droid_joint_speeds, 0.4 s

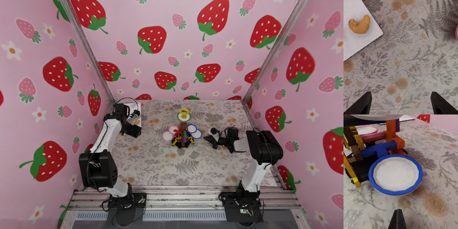R joints 0 110 36 31 -56 -39, 361 -170 32, 42 83 -38, 89 -45 2, 0. L joints 4 90 76 -57 11 27, 348 298 151, 32 -16 -93, -43 -90 1, 80. Camera -118 62 886, 63 0 -78, -1 -100 -1

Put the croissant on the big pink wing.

[0.00, 0.00, 0.00, 0.00, 0.00, 0.00, 1.00, 0.03, 0.43, 0.30, 0.05, -0.05, 0.02, 0.32]
